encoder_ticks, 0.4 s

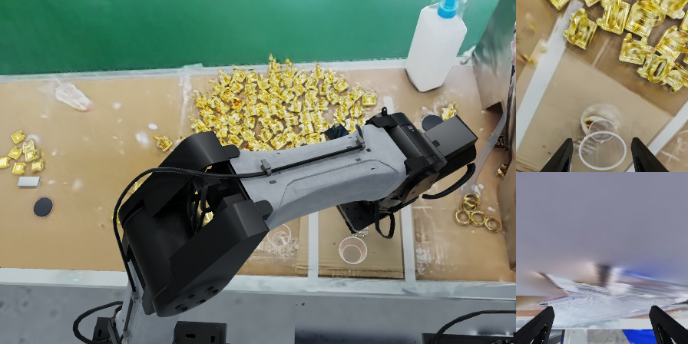R joints -97 94 82 -85 -57 -102, 111 -535 233, 84 -3 -54, 0 -100 5, 95. L joints -59 119 87 -57 -10 -89, 227 -67 34, 15 8 -99, 50 -87 0, 57. Camera 1 3 696, 39 14 -91, 5 -99 -13
948,3120,2983,1077,1404,884,95,1379,3403,3033,1398,1938,1034,57

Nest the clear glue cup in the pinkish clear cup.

948,3120,2983,1077,1404,884,95,1379,3403,3033,1398,1938,1034,47
